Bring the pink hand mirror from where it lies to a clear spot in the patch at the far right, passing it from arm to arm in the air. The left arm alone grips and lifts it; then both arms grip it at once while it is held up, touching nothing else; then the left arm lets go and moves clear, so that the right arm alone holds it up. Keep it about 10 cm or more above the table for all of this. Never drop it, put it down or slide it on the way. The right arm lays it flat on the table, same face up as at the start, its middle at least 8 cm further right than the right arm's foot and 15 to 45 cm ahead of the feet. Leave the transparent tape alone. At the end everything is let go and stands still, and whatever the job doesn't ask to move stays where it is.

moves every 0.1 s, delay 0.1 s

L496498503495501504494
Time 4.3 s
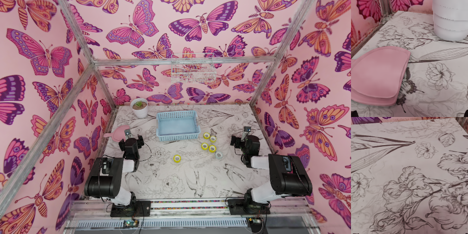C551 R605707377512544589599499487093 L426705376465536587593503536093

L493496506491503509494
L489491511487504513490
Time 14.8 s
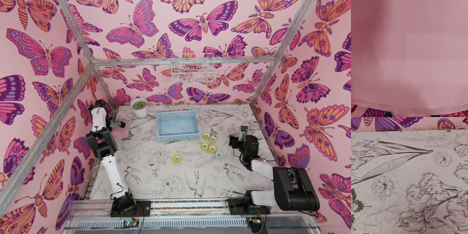C551 R595699374503541591600499497073 L383710387479598502514505401032

R474489485499492498490 L533475494504483495490
R474490484499493497493 L533477492504481495490
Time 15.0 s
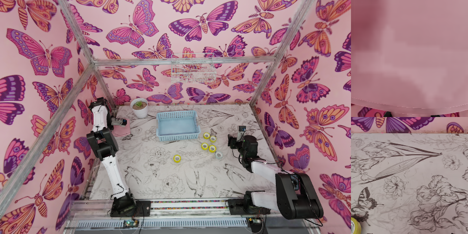C551 R591696373499541591600499502067 L388705387480598503520507402032

R475491484500493497490 L534480491503480494490
R476492483500493497493 L536483490503479494490
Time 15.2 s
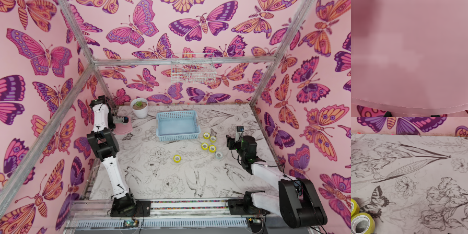C551 R586694371494540591600498507061 L392700386482598504528509404032

R477492483500493497500 L538487490502478493490
R476491484500493497500 L539490488502477493490
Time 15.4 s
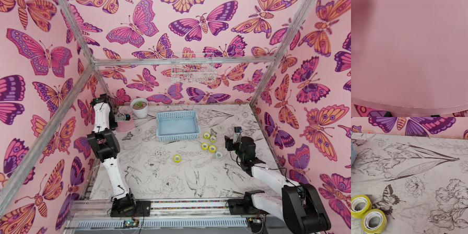C551 R582692368490540591599498511056 L398696385484599505537510408032

R476492484500493497500 L538492488502476493490
R476493484500493497500 L538493486502475493490
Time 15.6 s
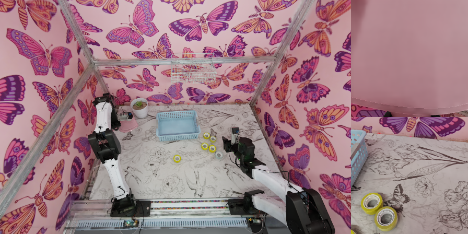C551 R577691366486540591599497516056 L404694383486599504546510412032

R477492483501493498500 L538494487503474493490
R477491483502493498500 L538496487503473493490
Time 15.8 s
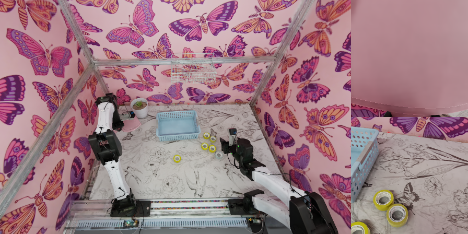C551 R573690364482540590598496521056 L409692380489599504555510417032

R477492483502493498500 L538497487502473493490
R477494483501493498500 L537497489502472494490
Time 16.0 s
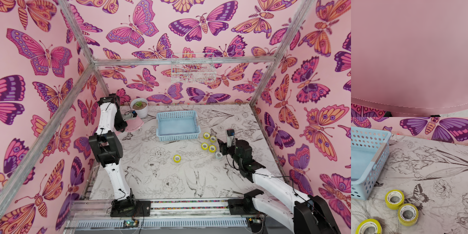C551 R568688361477538590596496526056 L416691377491600503565508424032

R477496483501494498500 L537499489502472494490
R478496483502494498500 L537500488501472494490
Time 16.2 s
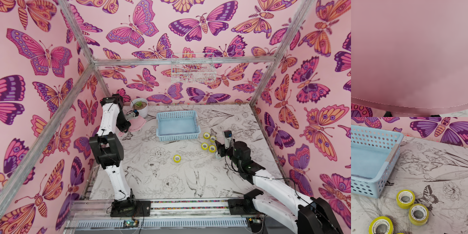C551 R563687359473538588595495531056 L422689375493600504574507433032

R478496483502494499500 L537500487501472494490
R479496483502494499500 L536500488501472494490
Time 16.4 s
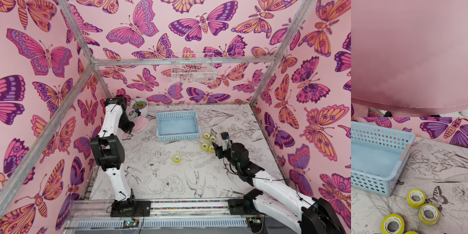C551 R559686356469538587593494536056 L428689372495600503581505442032

R479496482502494499500 L536501488500472494490
R478497482502494500500 L536501488500472494490
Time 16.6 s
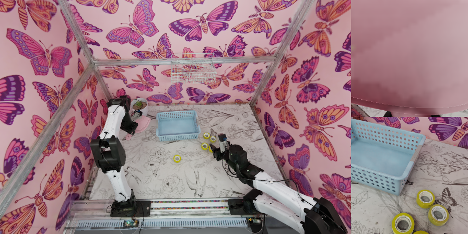C551 R554686354465537586591493541056 L433688369498600502588503452032

R479498482502494500500 L537501488499471494490
R479499483502494500500 L537502486498471495490
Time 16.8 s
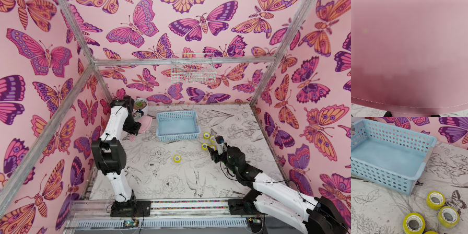C551 R550686350460537584589492546056 L439687367500600502593501463032

R479498483503495501500 L536502486498471495490
R478497483503495502500 L536503485497471495490
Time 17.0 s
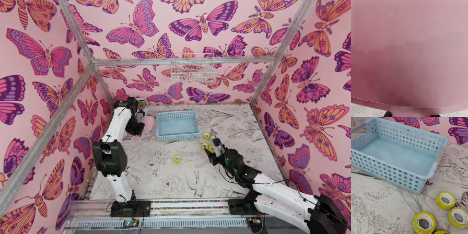C551 R546686347456537582586491550056 L445687365503600502597498475032

R478496484504495502500 L535503485496471496490
R477495486504495503500 L535503485496471496490
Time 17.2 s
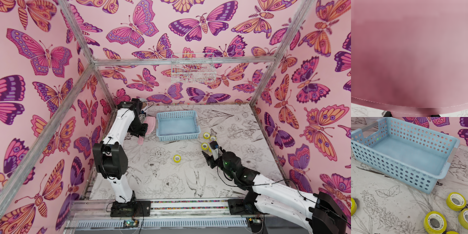C551 R542687344453537580583490554056 L451686362505600501599495487032

R477494487504495503500 L535504484495471497490
R476494487503495503500 L534504482494471497490
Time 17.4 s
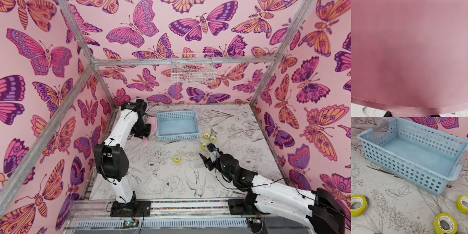C551 R539687342450537578581489557056 L456686360506600501600494496032

R475493487504495504500 L534504483494471498490
R474492488504495505500 L534504482493471498490
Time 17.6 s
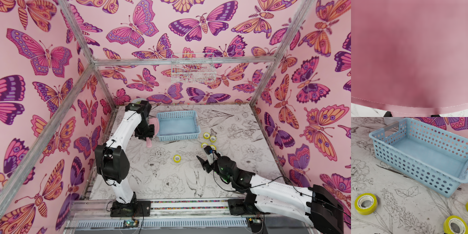C551 R533688338446537576578488562056 L463686357509600499599491511032

R473489489504496505500 L534505482493471499490
R472488489504496506500 L533505482492471499490
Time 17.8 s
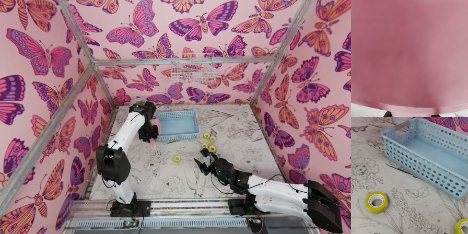C551 R530689336443537574576488564056 L467685355510599498597490521032

R471486490504496506500 L533505481492471500490
R469481492504496507500 L532505481492471501490
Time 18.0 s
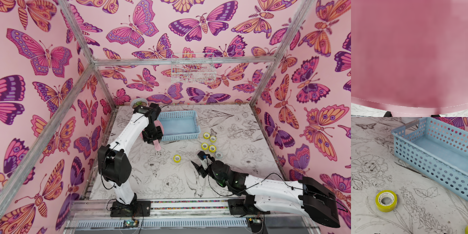C551 R525691333440538571572487568056 L474685351512599496593490535032

R468478495504496508500 L531506481492472501490
R469477496504497509500 L527506483492473502490
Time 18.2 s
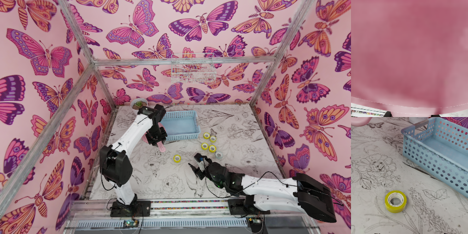C551 R521691331438538569569486571056 L480685349514599494588490546032

R475479498504498508500 L520506487493477502490
R477481498503499508500 L516506490494481503490
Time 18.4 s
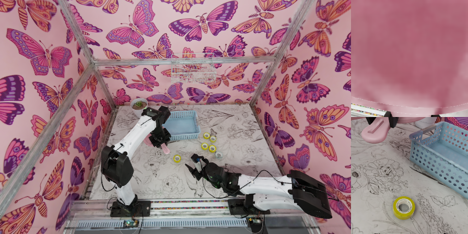C551 R517691330435536567568486572056 L485685346515599493582492556032

R479481500503500507500 L513506493495484503490
R480481500503500507500 L511507494495487503490
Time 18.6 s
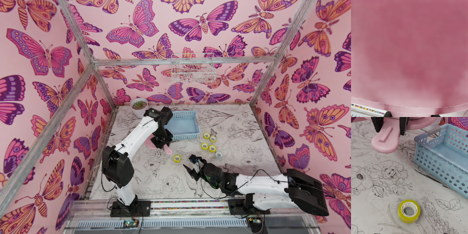C551 R514691330434536566567486573056 L487685345516598492577493563032

R482482501503500507500 L509507495496490503490
R486482501503501507500 L507507497496492503490
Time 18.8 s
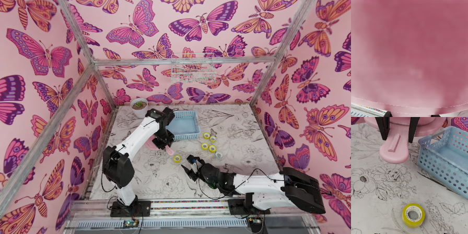C551 R512690329434535566566486574056 L489685344516598491574494567032

R487483502502501506500 L504507499497495503490
R486483502502501506500 L502507500498496503490
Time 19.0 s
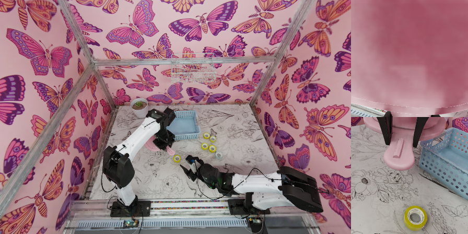C551 R510690329433535566566486574056 L490685343516598491572495570032

R485483503502501506500 L501507501498498503490
R486485502502501506500 L501507501498498503490
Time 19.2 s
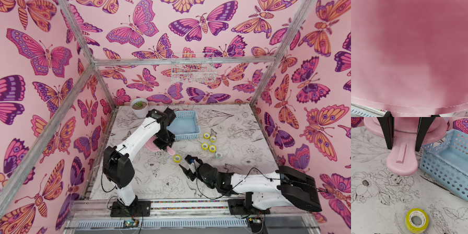C551 R509690329433534566566486574056 L490685343517598491571495571032

R489486501502501505500 L501507501498499503490
R492485501502501506500 L501507501498499503490
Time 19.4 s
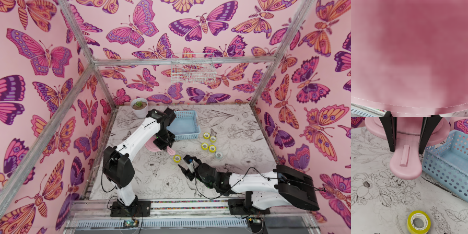C551 R508690329433534566566486574056 L490685343516598491570495571032

R494484502502501506500 L501506501
R494484502502501506500 L500504502
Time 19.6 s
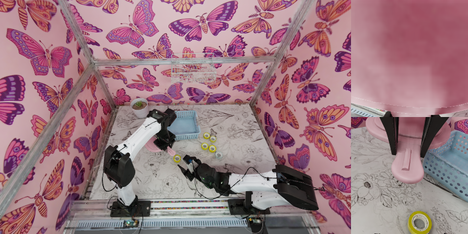C551 R507690329433534566566486574056 L490686343516598489570497572032

R494486502501501505500
R495486502501501505500 L499499502
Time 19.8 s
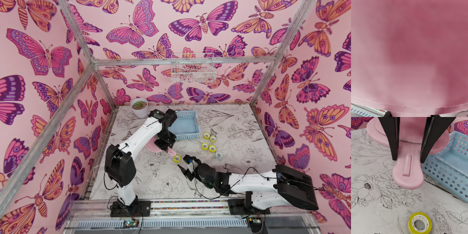C551 R507690329432533566566487574056 L491687343515598488570498572032

R495488501501501504500
R497492500501501503500
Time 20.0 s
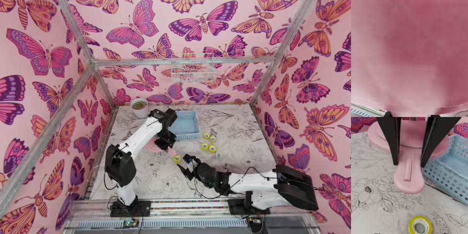C551 R506688330432532566566488574056 L491687343515598489570498572032

R499496500
hold
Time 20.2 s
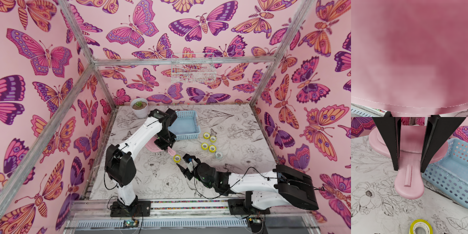C551 R506687330432530566567488574056 L490686343515598489570498572032

hold
hold
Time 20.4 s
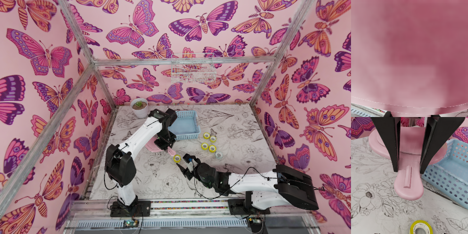C551 R506686330432530567567489573056 L490687343514598489570498572032

hold
R493500505
R487499511
R481499516
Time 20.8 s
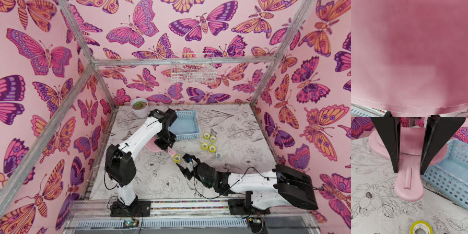C551 R505686330432530567567489573056 L490687343514598489570498572032

R480500517
R486501513
